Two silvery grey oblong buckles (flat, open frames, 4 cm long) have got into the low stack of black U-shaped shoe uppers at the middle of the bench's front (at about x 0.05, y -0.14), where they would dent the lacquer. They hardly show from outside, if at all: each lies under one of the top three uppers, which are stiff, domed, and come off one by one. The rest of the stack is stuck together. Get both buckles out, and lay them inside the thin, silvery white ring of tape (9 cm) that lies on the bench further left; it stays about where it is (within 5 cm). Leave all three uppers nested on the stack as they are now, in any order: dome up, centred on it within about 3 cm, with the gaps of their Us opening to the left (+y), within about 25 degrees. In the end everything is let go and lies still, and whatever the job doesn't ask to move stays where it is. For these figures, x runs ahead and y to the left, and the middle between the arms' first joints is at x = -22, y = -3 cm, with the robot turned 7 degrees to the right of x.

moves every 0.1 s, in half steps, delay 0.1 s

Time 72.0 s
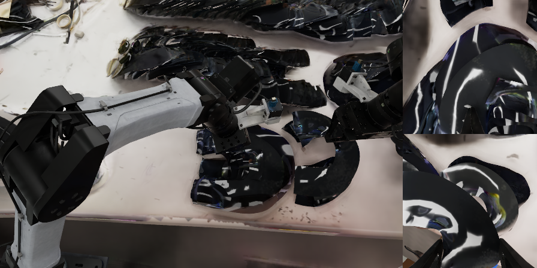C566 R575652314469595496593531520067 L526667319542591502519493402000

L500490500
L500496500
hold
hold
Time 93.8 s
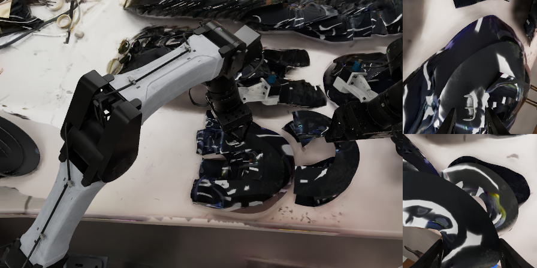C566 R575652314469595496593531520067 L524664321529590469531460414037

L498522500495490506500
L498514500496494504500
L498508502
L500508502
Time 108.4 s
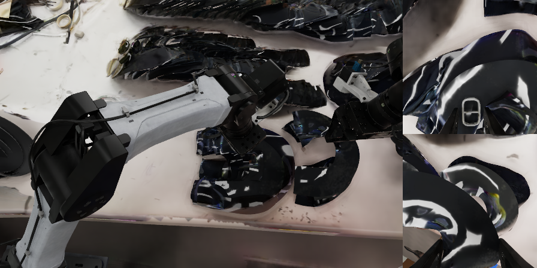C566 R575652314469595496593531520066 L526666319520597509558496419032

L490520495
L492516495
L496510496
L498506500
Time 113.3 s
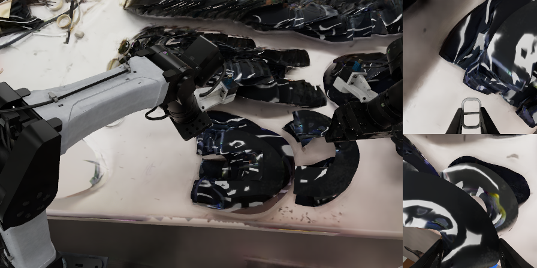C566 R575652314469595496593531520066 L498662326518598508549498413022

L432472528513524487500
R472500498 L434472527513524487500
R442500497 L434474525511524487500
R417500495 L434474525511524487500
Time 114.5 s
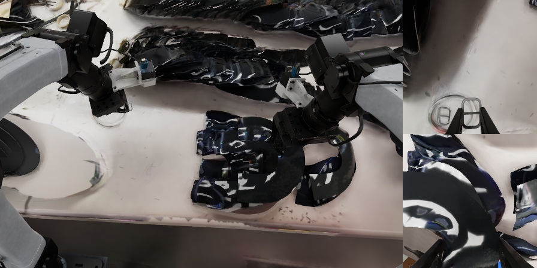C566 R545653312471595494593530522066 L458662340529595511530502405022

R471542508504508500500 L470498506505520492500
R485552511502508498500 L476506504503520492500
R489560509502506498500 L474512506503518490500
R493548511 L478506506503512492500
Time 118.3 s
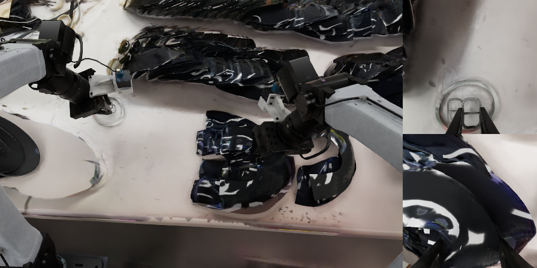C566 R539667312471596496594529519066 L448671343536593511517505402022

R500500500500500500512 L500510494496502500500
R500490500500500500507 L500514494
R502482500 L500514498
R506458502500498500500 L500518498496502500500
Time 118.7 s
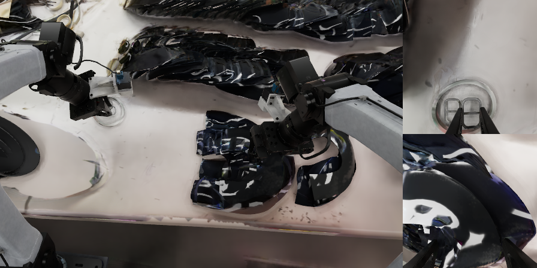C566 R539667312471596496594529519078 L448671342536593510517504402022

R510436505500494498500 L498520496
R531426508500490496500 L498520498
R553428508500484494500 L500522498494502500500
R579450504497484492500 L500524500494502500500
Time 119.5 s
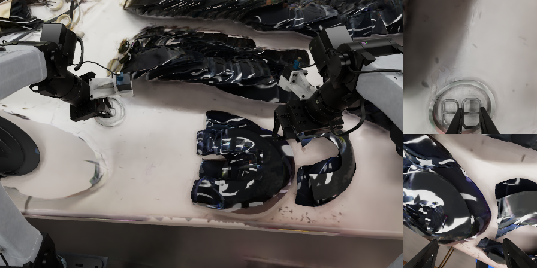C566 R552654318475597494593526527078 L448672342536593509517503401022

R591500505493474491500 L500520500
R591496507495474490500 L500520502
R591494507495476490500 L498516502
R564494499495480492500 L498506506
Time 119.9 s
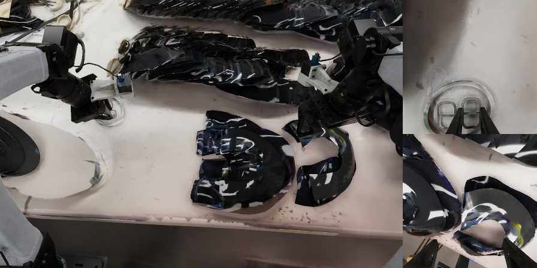C566 R565655321479597491591523535078 L448674341536593507516501401022

R558498497494482495500 L499496508
R552502494494482495500 L499494508
R554502498494484495500 L500496504
R548502496494490497500
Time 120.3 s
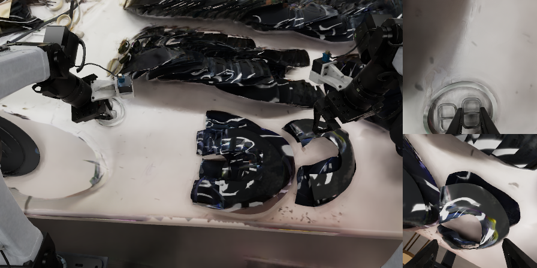C566 R573655323483598489588520542078 L448675342536593507516501401022

R536506493496492496500
R525510492496492498500
R521514490496494498500
R521518492494496498500
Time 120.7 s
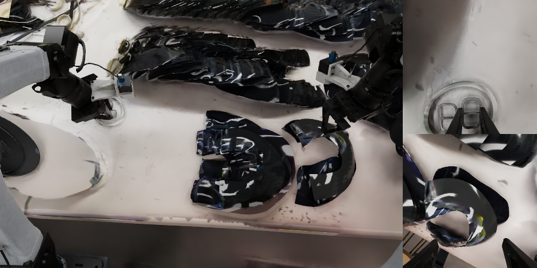C566 R577656323484598488587519545078 L448675342536593507516501401022

R523520492494496498500
R523522492494498498500
R523520492
R519516492
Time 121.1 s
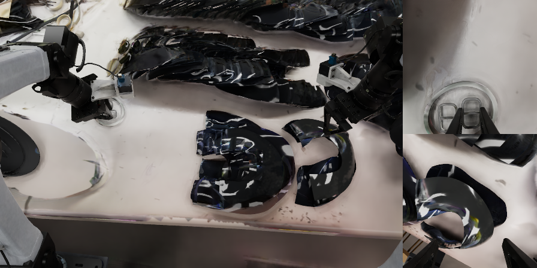C566 R579658324485598487586520546078 L448675342536593507516501401022

R515512489
R511510489
R511508487
R511508487
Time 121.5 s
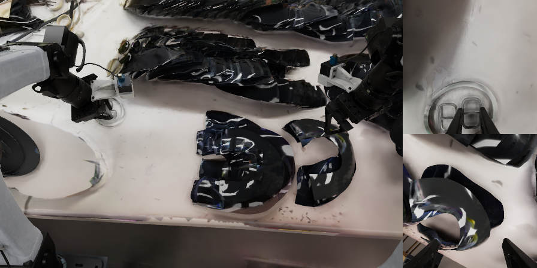C566 R580659324485598487586519547078 L448675342536593507516501401022

R511508487
R509506487
R505504492
R502500494
R500500494
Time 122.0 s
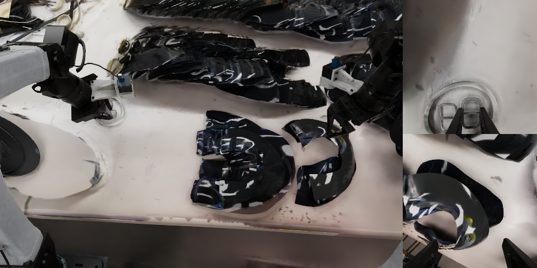C566 R581660323485598486586519546078 L448675342536593507516501401022

R500500494
R500500496
hold
hold
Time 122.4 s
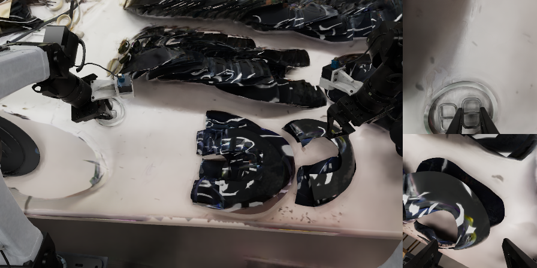C566 R581660323485598485586520546078 L448675342536593507516501401022

hold
hold
hold
R500504500498500504495 L500500500500500500514
R502510500495500508495 L500500500500500500507
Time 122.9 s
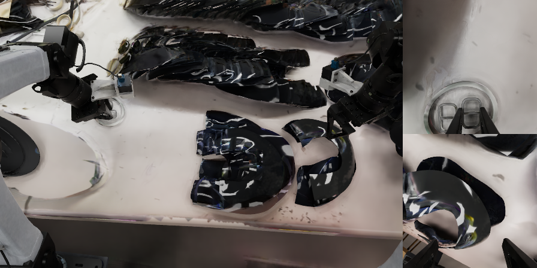C566 R581660323485598485586520546078 L448675342536593507516501401024

R502512498493500511494
R500512500491500515494 L500496500
R496508504493500517494 L500494500502500500500
R495504506495500516494 L500492500
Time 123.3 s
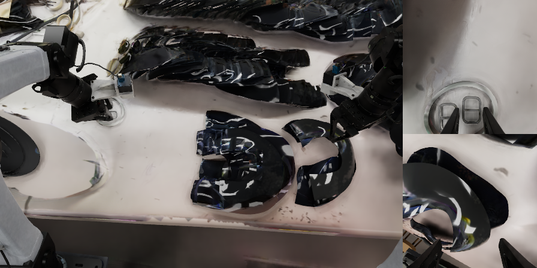C566 R583664321482596479586526544069 L448675342536593507516501401030

R492506505497500514495 L500488498504500500500
R490506501501500510500 L500482498
R488504503503500508500 L500480498506498500500
R490506503502500506500 L500478496506498500500
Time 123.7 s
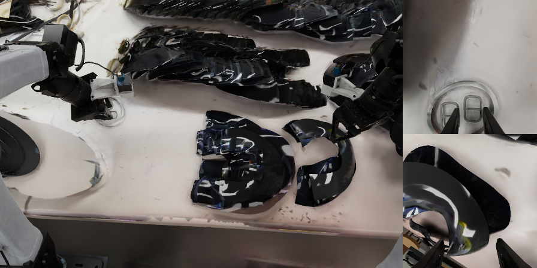C566 R583666321478595476585531543064 L448673342536593508516503401030

R490508503 L500480494
R492508505 L499486492504498500500
R492508505 L499488490
R493506507504500504500 L499486488502496500500
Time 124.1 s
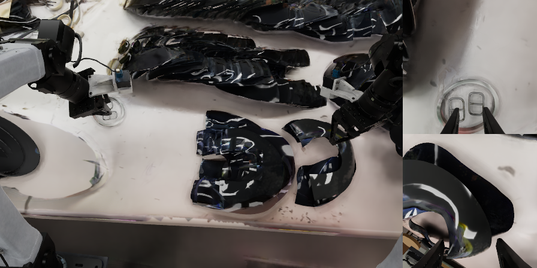C566 R583667320477594476585532543064 L448670343536593512516506401030

R493506507 L499488488
R492508505 L499488486502496500500
R492508505 L499488486
R492508505 L499490486500496500500
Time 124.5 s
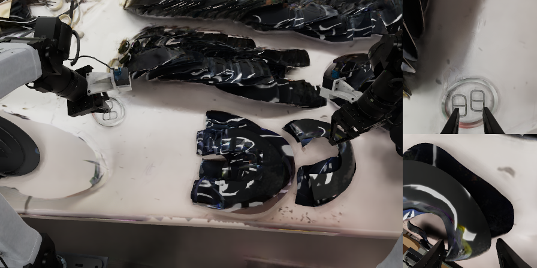C566 R583667320477594476584531543064 L448667343536592515517509402030

R493504507 L499494488
R493504507 L499500488
R493504507 L499504486
R492502505 L499506486
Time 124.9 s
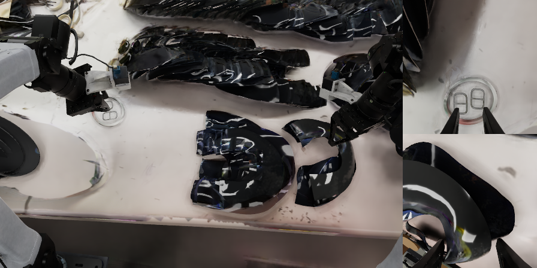C566 R583668320477594476584531543064 L448666343536592516517510402030

R492500505 L499504490
R494500504 L498500496
R496500502
hold
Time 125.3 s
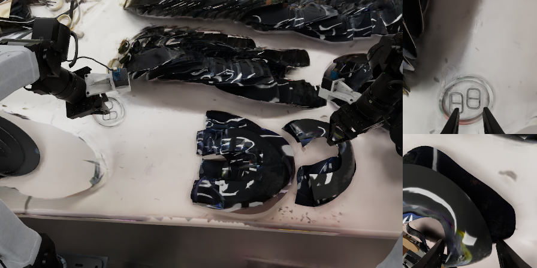C566 R582668321476594477584532543064 L448666342536592515518509402030

hold
hold
R498498500500500500495
R498498500500500500495
R500498500500500500494
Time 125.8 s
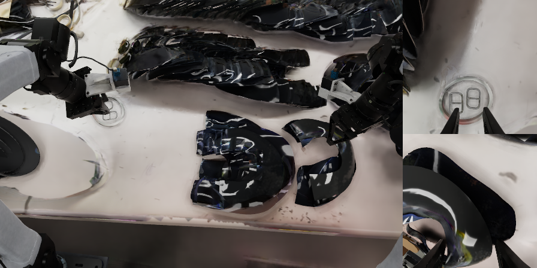C566 R582669321476594477584532544060 L448666342536592515518509402030

R500498500500500500494
R500498500500500500494
R500498500500500500494
R500498500500500500494
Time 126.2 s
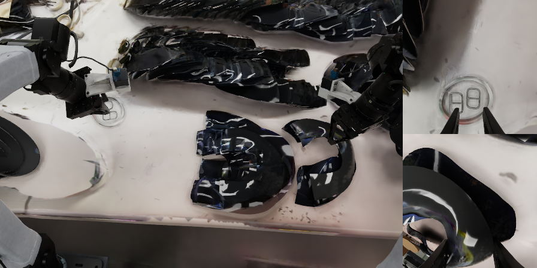C566 R582668321475594477584532543052 L448666342536592515518509402030

R500498500500500500494
R500498500500500500495
R500498500500500500495
R500490500500500500507 L502478494
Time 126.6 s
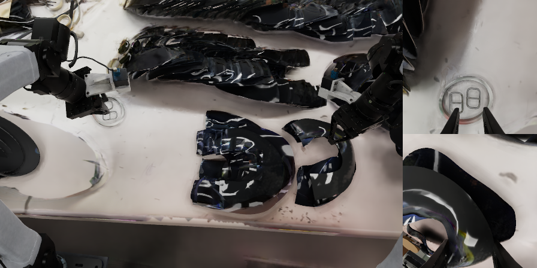C566 R582668321475594478584532543051 L448666342536592515518509402030

R500480500 L501456488
R500454500500502500500 L500442474
R500428500500506498500 L501438468
R482418497500510498500 L501444464
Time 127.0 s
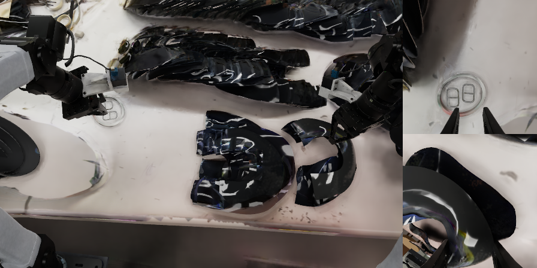C566 R582667321475594477584533543051 L447661339536592515518509402030

R463416489500514498500 L501456460
R438432479498516500500 L501468458
R418446479498516500500 L501476458
R410464477498518500500 L501478462
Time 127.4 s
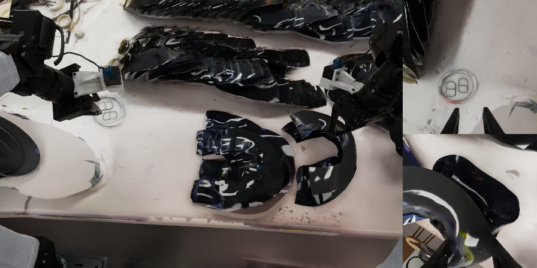C566 R577658321475594478586532540051 L447652334536592517518511402030

R410480473498522500500 L501480466
R414486479498524500500 L502484472
R415486489504524500500 L500488476
R415486495506524500500 L501492482
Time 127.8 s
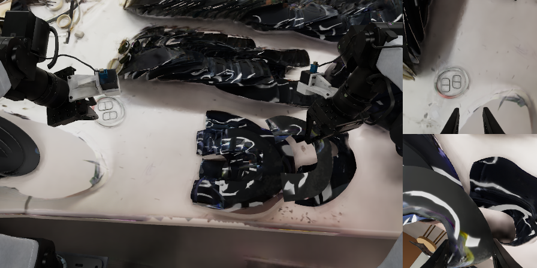C566 R562656315474594475588533533051 L447649329536592517519511402030

R413486493506524500500 L501494486
R415490495506524500500 L501498492
R422496498506524502500 L502500494
R442496503506520502500
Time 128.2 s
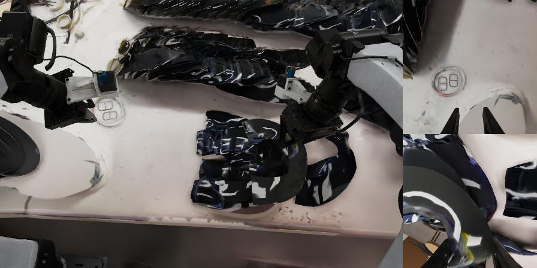C566 R549656312474594477591532527051 L447647327536592516519510402030

R458506505506520502500
R471512510508518501500
R477516508508514501500
R477514510508510501500
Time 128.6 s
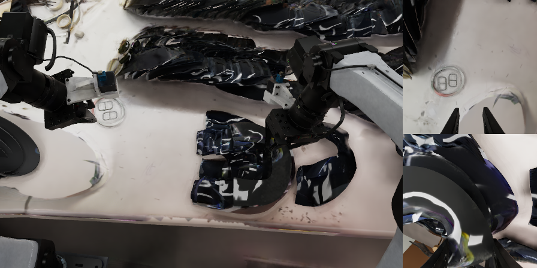C566 R543660311473594477593531520051 L447648327536592516519509402030

R479508512510508503500
R483502513510508503500
R489504511508506503500
R491504513508504503500
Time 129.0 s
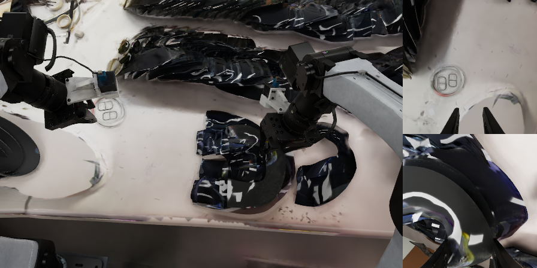C566 R541663311473594478593531518051 L447648327536592516519509402030

R491506511508504503500
R493508511506502502500
R493506509506502502500
R493502511506502502500
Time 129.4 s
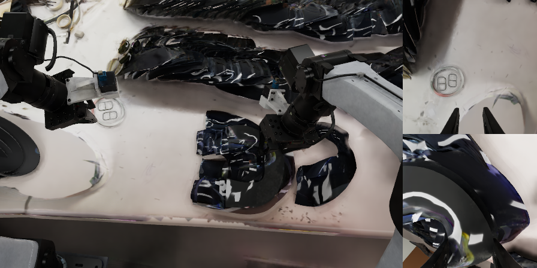C566 R541664311472594480593531517051 L447648327536592515519509402030

R493502509
R493500507
R495500506
R494500504
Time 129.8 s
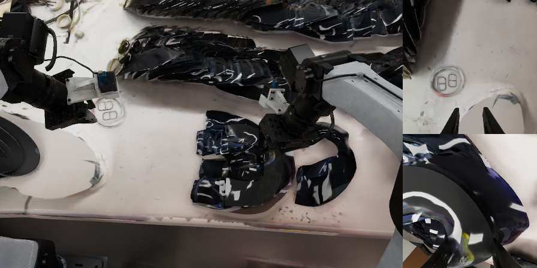C566 R540664312472594481593531517051 L447648327536592515519509402030

R494500504
R496498504
R498496502
R500496502
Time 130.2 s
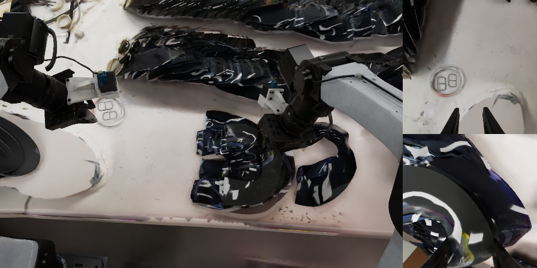C566 R540665312472594482593531517051 L447648327536592515519509402030

hold
hold
hold
hold
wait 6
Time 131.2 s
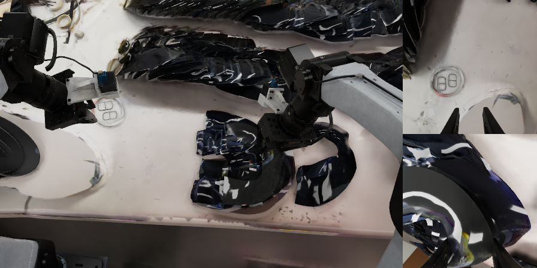C566 R540665312472594482593531517051 L447648327536592515519509402030

hold
R500500500500500500518
R500500500500500500518
R500500500500500500512
hold
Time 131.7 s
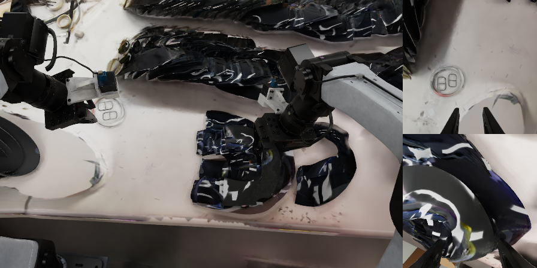C566 R540664312471594482593532517068 L447648327536592515519509402030

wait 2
R502492500
R502482500
R512460503
R519440507502502500500
R543442513506502502500
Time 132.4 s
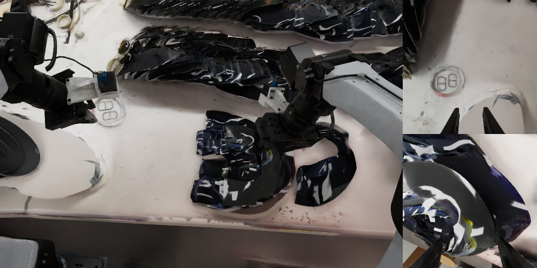C566 R540662312472594482593532517069 L447648327536592515519509402030

R567454513508504503500
R587478509506504502500
R589494507506502502500
R585506503504500502500
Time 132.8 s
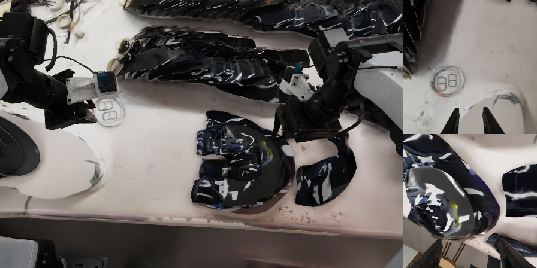C566 R550654315469594488594532514069 L447648327536592515519509402030

R584510501504498502500
R585508505506498502500
R585508505508498503500
R583508505508496503500
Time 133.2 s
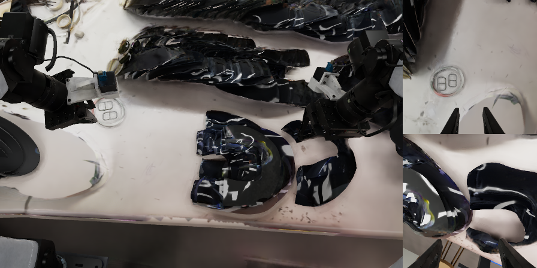C566 R564655316468594492594533512069 L447648327536592515519509402030

R583508505508496503500
R552506504506496503500
R547512506506496503500
R541516507504496504500
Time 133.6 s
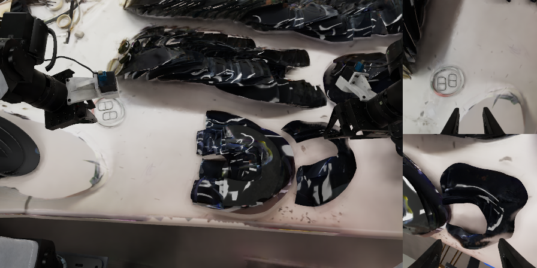C566 R576655317467594496594534511069 L447648327536592515519509402030

R543520509504496504500
R537520507
R525530508
R513538509
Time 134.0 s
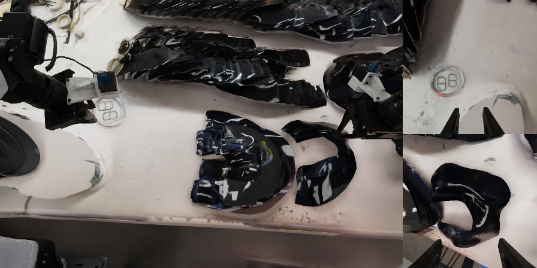C566 R582655317466594499593534513069 L447648327536592515519509402030

R511542507
R512544505498500502500
R512542503
R512542503
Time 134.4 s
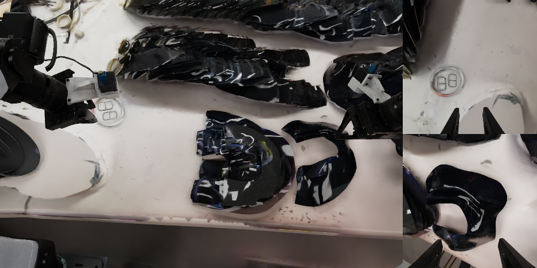C566 R583658318466594500593533514069 L447648327536592515519509402030

R510540503
R508538501
R506534502
R506530502
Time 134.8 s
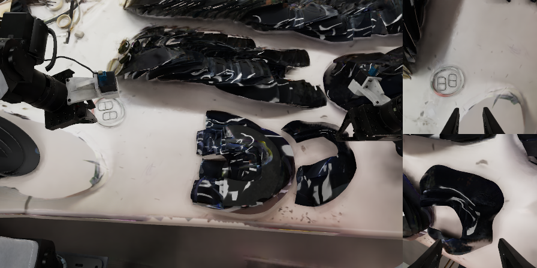C566 R584660318466594501593533514069 L447648327536592515519509402030

R504526500
R504526498
R504526498494500504500
R504526498494500504500
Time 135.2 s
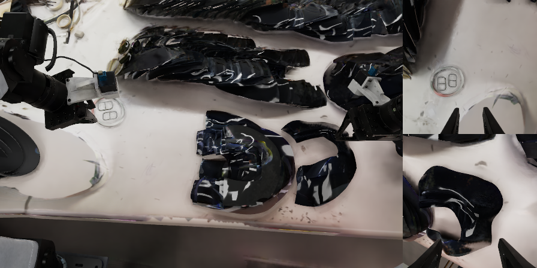C566 R585661318466594501593533514069 L447648327536592515519509402030

R504522498
R500512498
hold
hold
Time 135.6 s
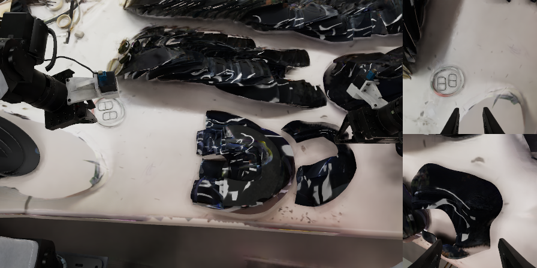C566 R585664318465594499593535513069 L447648327536592515519509402030

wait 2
R500504498
R500510496496502500500
R498514494
R498516494492502501500
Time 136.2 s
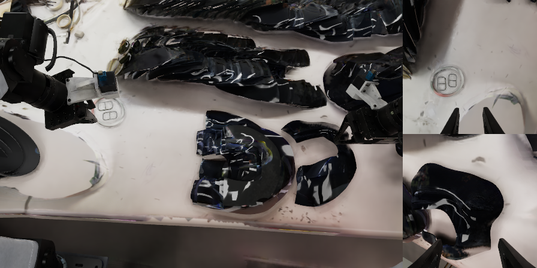C566 R585665318464593499593535513069 L447648327536592515519509402030

R498518494492502501500
R498518496492502501500
R498516496492502501500
R498516496492500501500
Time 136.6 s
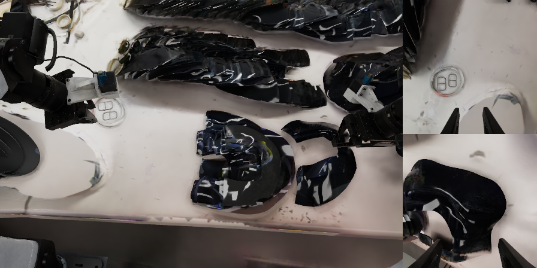C566 R585667317463593495592537512069 L447648327536592515519509402030

R498512496
R500508498
R500504498
R500506498496500500500
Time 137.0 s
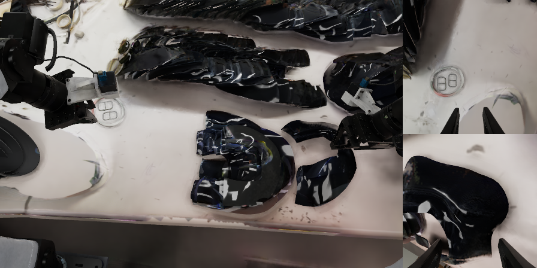C566 R584669316463593493592538511069 L447648327536592515519509402030

R500508498
R498510496
R498506498
hold
hold
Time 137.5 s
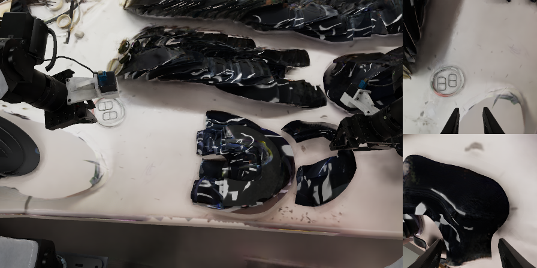C566 R584671316463592492592538511069 L447648327536592515519509402030

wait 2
R500502498498500500495
R500502498498500500495
R500502498498500500494
R500500498498500500494
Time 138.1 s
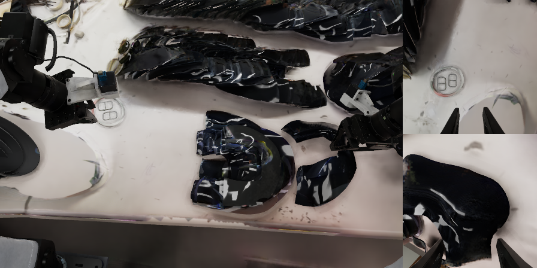C566 R584671316462592492592538511064 L447648327536592515519509402030

R500498500498500500494
R500498500498500500494
R500498500498500500494
R502496502500500500494
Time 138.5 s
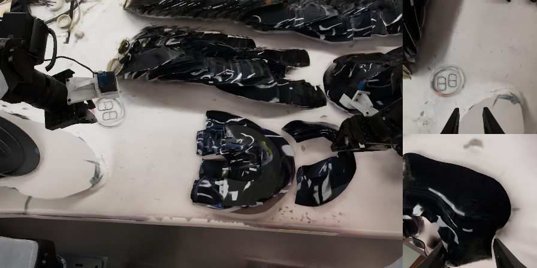C566 R584671316462592491592539510056 L447648327536592515519509402030

R502496502502500500494
R502496502502500500495
R500496502502500500495
R500486502500500500507
